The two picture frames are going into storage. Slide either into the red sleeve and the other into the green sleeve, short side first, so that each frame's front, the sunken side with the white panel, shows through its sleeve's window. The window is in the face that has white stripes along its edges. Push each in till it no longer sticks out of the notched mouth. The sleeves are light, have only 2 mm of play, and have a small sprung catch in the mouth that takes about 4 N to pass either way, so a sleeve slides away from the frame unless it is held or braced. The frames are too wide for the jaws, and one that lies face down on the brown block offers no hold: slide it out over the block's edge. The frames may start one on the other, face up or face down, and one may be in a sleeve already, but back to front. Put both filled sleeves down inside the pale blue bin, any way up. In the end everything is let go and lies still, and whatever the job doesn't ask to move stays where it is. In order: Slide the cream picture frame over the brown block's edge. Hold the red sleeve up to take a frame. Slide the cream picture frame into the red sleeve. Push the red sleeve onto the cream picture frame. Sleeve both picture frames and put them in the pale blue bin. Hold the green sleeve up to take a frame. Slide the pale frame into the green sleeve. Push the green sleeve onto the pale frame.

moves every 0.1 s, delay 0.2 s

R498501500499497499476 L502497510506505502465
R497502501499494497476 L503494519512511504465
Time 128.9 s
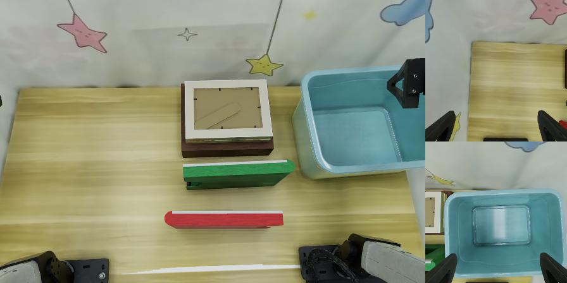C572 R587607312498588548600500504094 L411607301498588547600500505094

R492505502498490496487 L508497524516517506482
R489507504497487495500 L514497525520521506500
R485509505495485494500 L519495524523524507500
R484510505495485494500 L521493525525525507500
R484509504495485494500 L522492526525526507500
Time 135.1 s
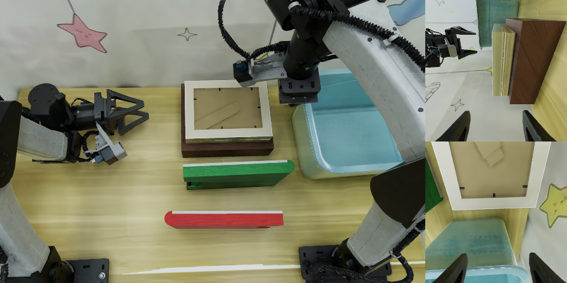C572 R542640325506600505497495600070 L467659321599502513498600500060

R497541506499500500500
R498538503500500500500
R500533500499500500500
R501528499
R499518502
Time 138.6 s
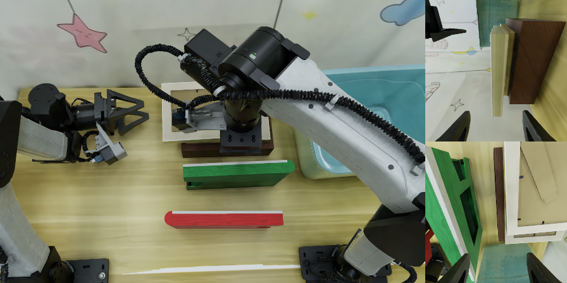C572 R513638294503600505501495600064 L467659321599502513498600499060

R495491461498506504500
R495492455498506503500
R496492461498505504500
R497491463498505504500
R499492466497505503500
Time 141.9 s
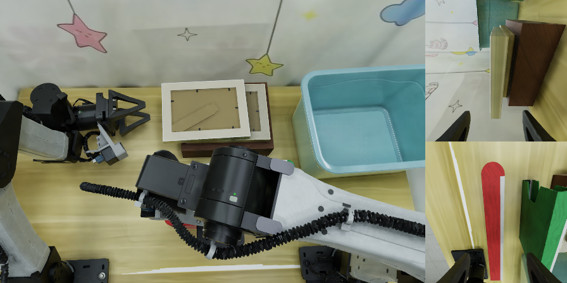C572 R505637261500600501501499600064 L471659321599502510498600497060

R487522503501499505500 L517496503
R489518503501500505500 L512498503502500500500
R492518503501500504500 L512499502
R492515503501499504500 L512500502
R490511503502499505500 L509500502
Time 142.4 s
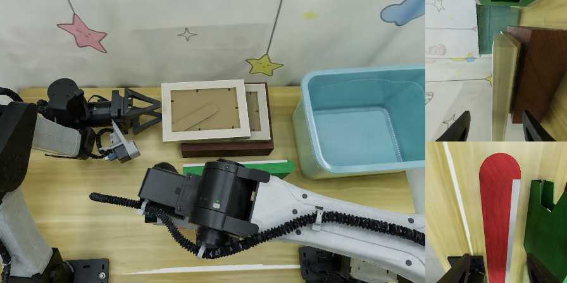C572 R506648260503600500500500600064 L478658321600503506498600498060

R490509503502500505500 L507500502
R490505503502500505500 L504499502
R492504503501500505500 L504498502
R493504503501500504500 L504499502503500500500
R495506502501500503500 L505499501503500500500
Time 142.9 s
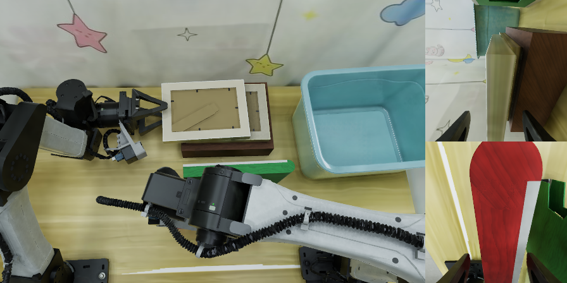C572 R506651260502600500500500600064 L480660321600503507497600497060

R496506503501500503500 L506499501503501500500
R495504503501500503500 L504500500
R494501503501500504500 L503500501
R492499503501500504500
R492499503501500504500
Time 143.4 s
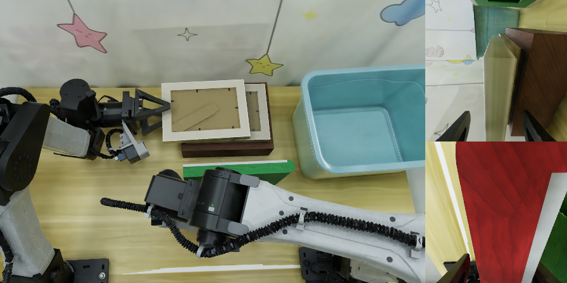C572 R507654260504600499500501600064 L482660321600503505497600497060

R493499503501500504500
R493499503501500504500
R494499503501500504500
R496499502501500503460 L500499501502499500460
R498499502501500502460 L500499500502500500460
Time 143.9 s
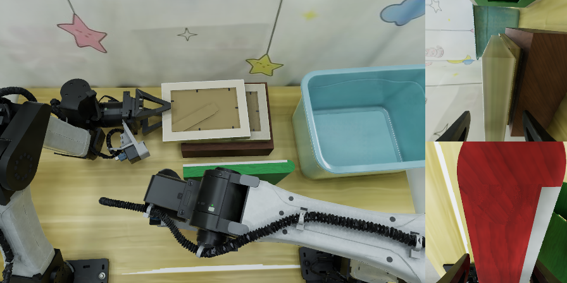C572 R506654260502600500500500600064 L482660321600503505497600498060

R499499501501499501460 L500499500502500499460
R500500501500500500474 L500499499501500499479
R501500501500499500475 L500501499499500500481
R501500501500499500475 L500501499498500500481
L499501499498500500481
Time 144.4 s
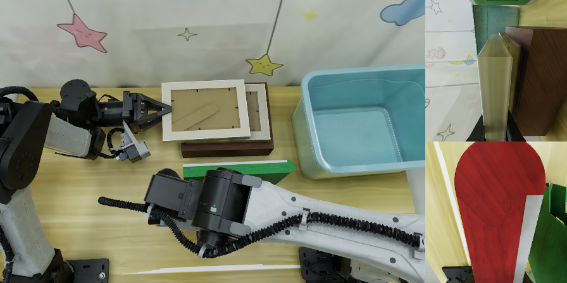C572 R505653261500600500500500600026 L482659321600502506498600501019

hold
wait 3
R505496499500500497490 L500499498496500500490
R511491497499500495490 L500498498494500501490
R506476496497503498490 L498484496493499500490
R501461494495506502490 L497469495493499500490
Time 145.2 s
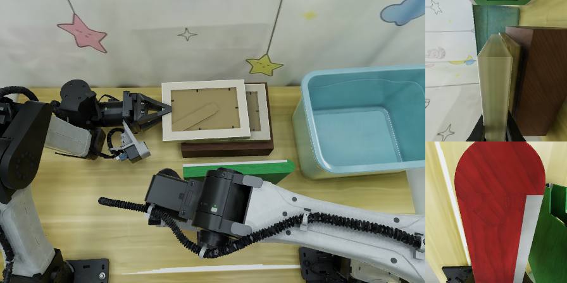C572 R505653260501600500500500600026 L482659321600502506498600501019

R496451495493510510490 L495456493495497500490
R497450496491514516490 L494446494499497499490
R505456497489518517490 L493445495502496498490
R507461496487520518490 L493451495502495498490
R507467495486520518490 L492458494501494498490
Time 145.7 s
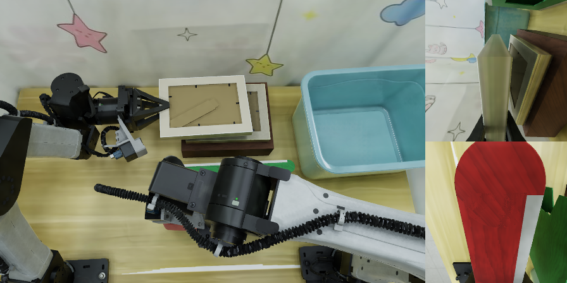C572 R505638260484599494510507599026 L481646319600502508498600494019

R507474495485520517490 L491460495501494498490
R504477496485519518490 L491459496502494498490
R499477498485519520490 L490458496503493498490
R498476500485519521490 L490459495503493498490
R497475502486519522490 L490460494503493498490
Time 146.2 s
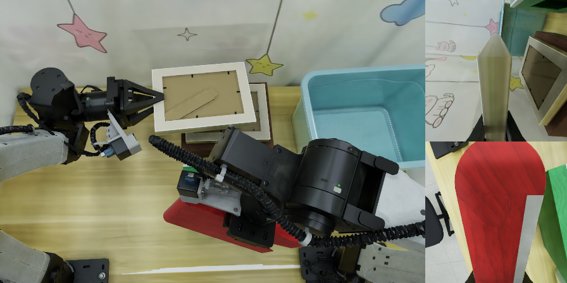C572 R512629260465593488527523593026 L480635317599501512500600491019

R497476503486519523490 L490461494503493498490
R497476505486519523490 L490462494503492497490
R497477507486519523490 L490463493503492497490
R496477509487519524490 L490463493503492497490
R497478510487518524490 L490463492503492497490
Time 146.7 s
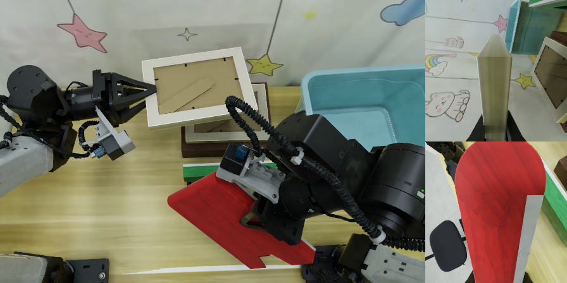C572 R518624262440579489544545578026 L478623315598499518503599490019

R498477512488518524490 L490464492503492497490
R498476514488517524490 L491466491503492497490
R499477516489517524490 L491468491503492497490
R500478517489517524490 L491470490504492498490
R501478519490517524490 L491470489504492498490
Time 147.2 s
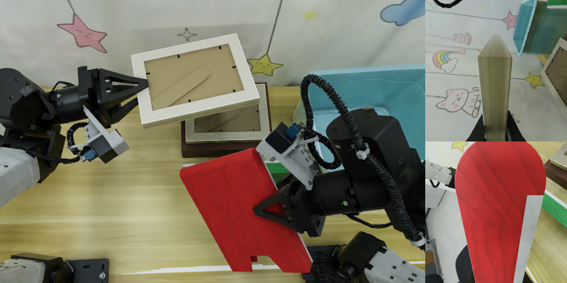C572 R523622266424564497550562560026 L477615312597497524506599489019

R502478520491517525490 L492472487504493498490
R503477522492517524490 L493474486504493498490
R505477524492516524490 L494477485504493498490
R506475526492516524490 L495478484505493498490
R508476528493516523490 L496479483505494498490
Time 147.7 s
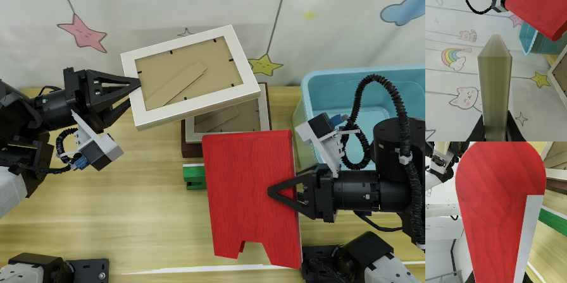C572 R528622273413547515549580536026 L475608308596495529508599489019

R510476527494516523490 L498480482506494499490
R513475528494516522490 L500482481506495499490
R515474529495516522490 L500483480506496499490
R517474530495515522490 L500485480506496500490
R519474529496515521490 L500487480507495500490
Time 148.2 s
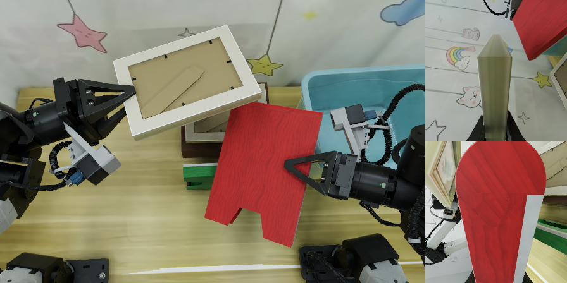C572 R537621285412529538535593510026 L475605301594495533510599489019

R522475529496516521490 L501488478507496500490
R523474528497516520490 L501489478508496500490
R525475527497516519490 L501490480508496501490
R527476528497516519490 L501490480509496501490
R529478527497517518490 L501491480509496501490
